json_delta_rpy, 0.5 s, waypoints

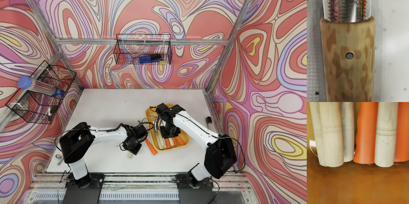R 206 -165 150, 0 -1 -100, 23 -97 1, 32. L 174 52 15, -1 -1 -100, -47 -88 2, 47. Camera -139 -72 883, 64 0 -77, 0 -100 0

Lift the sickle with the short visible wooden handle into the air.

{"right": {"grip": 0.37}, "left": {"position": {"x": -2.2, "y": 5.4, "z": -1.9}, "rotation": {"roll": 1.0, "pitch": -0.1, "yaw": 0.1}}}
